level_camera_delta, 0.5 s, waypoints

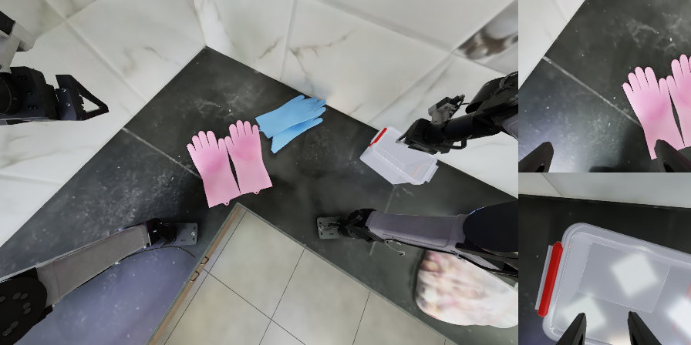R 500 428 231, 15 95 26, 89 -2 -45, 39. L -360 248 203, -2 88 47, 100 -2 7, 92. Camera 566, 2 96 28, 100 -2 0

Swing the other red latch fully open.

R494498521512525495499 L500500500
